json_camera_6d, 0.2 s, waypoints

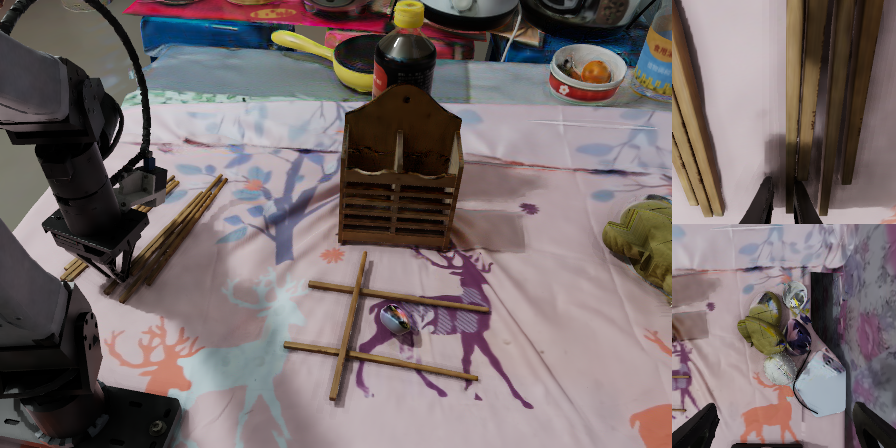R 446 -116 495, 8 36 93, 98 12 -13, 93. L -269 57 722, 0 72 70, 91 28 -30, 17. Camera 554, 0 -72 -69
{"right": {"position": [0.446, -0.116, 0.495], "rotation": [0.163, -0.925, 0.343, 0.983, 0.124, -0.132], "gripper": 0.093}, "left": {"position": [-0.269, 0.057, 0.722], "rotation": [0.409, -0.637, 0.653, 0.913, 0.283, -0.295], "gripper": 0.017}}

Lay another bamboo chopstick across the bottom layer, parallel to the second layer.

{"right": {"position": [0.446, -0.116, 0.495], "rotation": [0.163, -0.925, 0.342, 0.984, 0.124, -0.131], "gripper": 0.093}, "left": {"position": [-0.269, 0.056, 0.722], "rotation": [0.409, -0.638, 0.653, 0.912, 0.284, -0.294], "gripper": 0.017}}
